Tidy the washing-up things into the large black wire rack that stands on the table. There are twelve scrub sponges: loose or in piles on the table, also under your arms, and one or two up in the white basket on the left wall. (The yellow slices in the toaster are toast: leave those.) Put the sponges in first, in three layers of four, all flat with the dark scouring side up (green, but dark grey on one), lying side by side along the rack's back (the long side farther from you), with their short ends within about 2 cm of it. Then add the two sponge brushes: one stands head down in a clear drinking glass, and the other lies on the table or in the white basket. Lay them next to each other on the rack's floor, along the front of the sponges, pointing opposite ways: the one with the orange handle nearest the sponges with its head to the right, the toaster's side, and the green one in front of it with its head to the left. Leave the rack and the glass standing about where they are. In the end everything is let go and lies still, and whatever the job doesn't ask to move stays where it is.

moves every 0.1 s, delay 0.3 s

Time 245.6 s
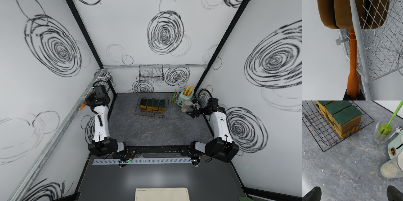C550 R585661356445565552569500572084 L379620346405529510526594476007

L501491507503503498494
L501483507503503498494
L502469506503503499494
L502463504
L504459505499503498494
L506459507497504498494
L514474519494511497494
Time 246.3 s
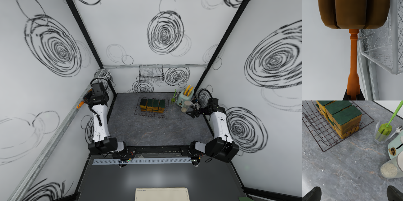C550 R585661356445565552569500572084 L379610347405528513525595481007

L522491529491517495494
L523505531490518495494
L526512536490520494494
L528517538491521493494
L528514536493520494494
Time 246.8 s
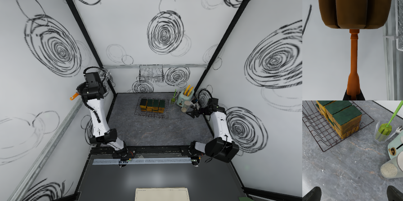C550 R585661356445565552569500572084 L382596350406527520523595480007

L530516537494520493494
L533519537494520493494
L532518536494519493494
L535521536494520493494
L537522535493520492494
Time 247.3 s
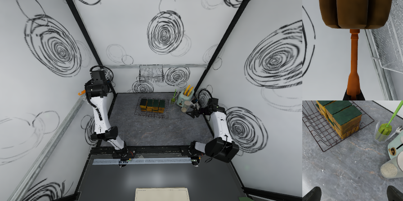C550 R585661356445565552569500572084 L391599361414535537523591467007

L537523533494520492494
L540525533493520492494
L541527531493519492494
L542528531492519492494
L544531529491519492494
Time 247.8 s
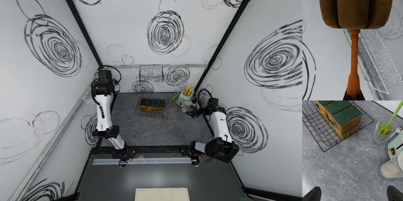C550 R585661356445565552569500572084 L403606372428545553521587456006

L545533528490519491494
L546533525491519491494
L547533523491519491494
L548534521490518491494
L549532520491518491494
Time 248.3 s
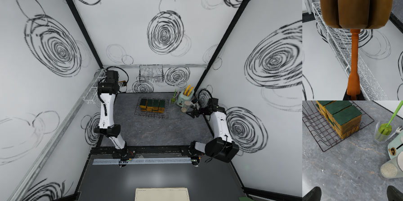C550 R585661356445565552569500572084 L418614381444554562518582445006

L538526516493514493494
L538527513492514493494
L540528512492514493494
L548531513491516492494
L541529511492514493494
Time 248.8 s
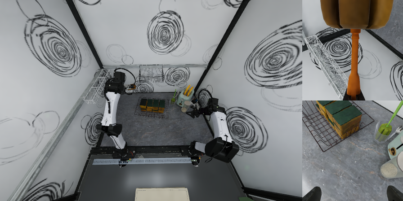C550 R585661356445565552569500572084 L430622385458563565514576436006

L541530510492514493494
L542530508492514492494
L548530508492515491494
L542523508494513492494
L542526507493513492494
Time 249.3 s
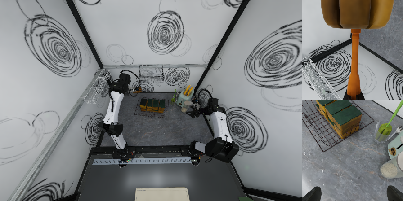C550 R585661356445565552569500572084 L443631387472572564509568427006

L543530506492513492494
L548534504490514492494
L542529504492512493494
L542529502492512492494
L542530499491512492494
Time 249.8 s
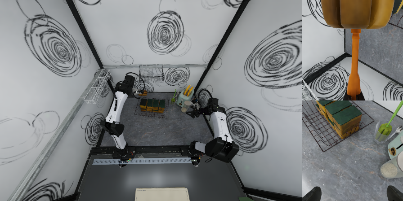C550 R585661356445565552569500572084 L454638387484578561504562422006

L547533498491513491494
L541528499492511492494
L541531497491511493494
L541531496491511492494
L546537493489512492494
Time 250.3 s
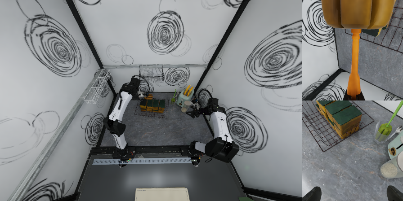C550 R585661356445565552569500572084 L468649386498584553496553416006

L539531494491510493494
L538532494491510493494
L538534492491510492494
L542539490489511492494
L537532491491509493494
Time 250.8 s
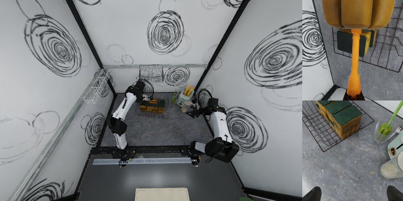C550 R585661356445565552569500572084 L478658384506589546490547412006

L536534492491509493494
L534537491491508494494
L535541490490509494494
L532537491491508494494
L526533495493506494494
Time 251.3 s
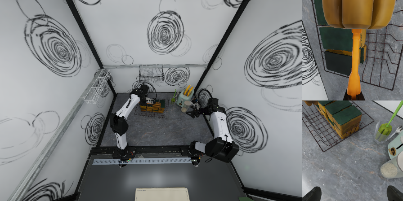C550 R585661356445565552569500572084 L487669381514592537483539409006

L520529499495505495494
L518527500496504496494
L517526500495504496494
L516524499495504496494
L515521498496504496494
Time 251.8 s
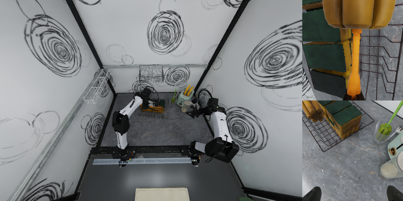C550 R585661356445565552569500572084 L493679380517593531480535408006

L514520497496504497494
L513519496496504497494
L513518496495504497494
L513519495495504497494
L512517495495504498494
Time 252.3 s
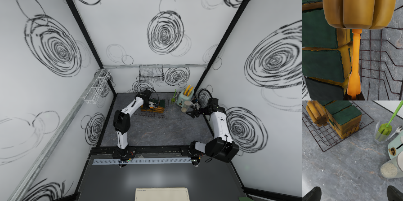C550 R585661356445565552569500572084 L494684382519593531480534408006

L511515494495504498495
L511512494495504498495
L511511494495504498495
L511511494495503498495
L511510493496503497495
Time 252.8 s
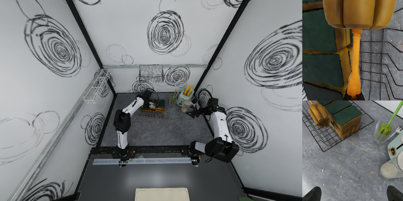C550 R585661356445565552569500572084 L495687382519593530480534408006

L510508494496503498495
L507504495498502498495
L503503498
L501501499
hold
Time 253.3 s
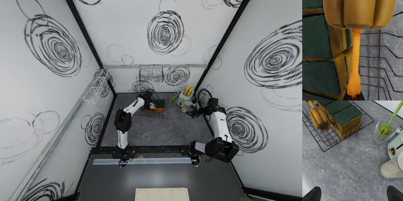C550 R585661356445565552569500572084 L497689381521594527478531408006

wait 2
L498508504500499502495
L498515507501498504495
L497529509501497506495
L496538510502496507495
L495542506502496506495
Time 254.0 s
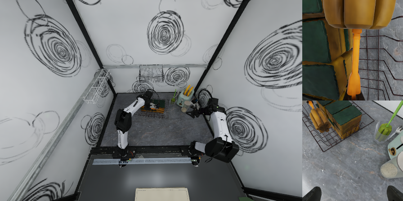C550 R585661356445565552569500572084 L498691381522594526478531407006

L496542505503496504495
L498533507504497502495
L500525510505497500495
L501516513505497500495
L501512513504497500495
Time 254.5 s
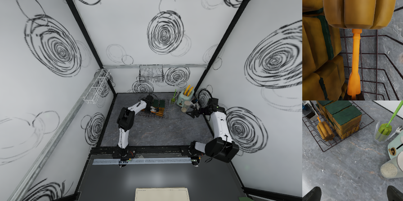C550 R585661356445565552569500572084 L496708380515596524476527407006

L500509512503497500495
L498508510502497501495
L497506507502497501495
L497505506502497501495
L496503505502497502517
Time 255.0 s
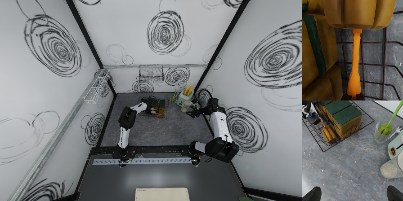C550 R585661356445565552569500572084 L498714383517595526477530407006

L495503504501497502517
L495502502500497502513
L495501502500497502500
L495491500500498502500
L495483499
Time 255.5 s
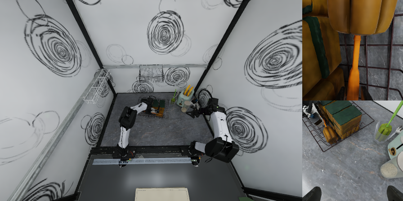C550 R585661356445565552569500572084 L498714384517595527477531408021

L494468497
L494453496
L496433497504497499500
L497417496506496497500
L504419503509491491512
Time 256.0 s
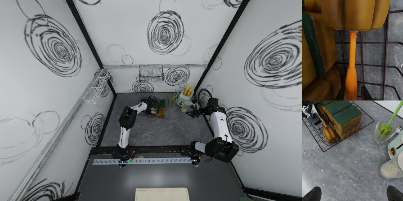C550 R585661356445565552569500572084 L497713383515596525477528407021

L511429508510488486512
L517449512509486483513
L524460515509486480507
L530462520511486477508
L534459524513486474505
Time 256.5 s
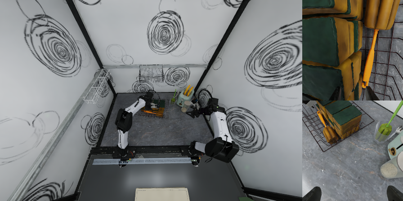C550 R585661356445565552569500572084 L499690385521591535488538408035

L534459524513486472505
L534460524512487471500
L534459523511488470500
L535456523512489470500
L535458522511490469500
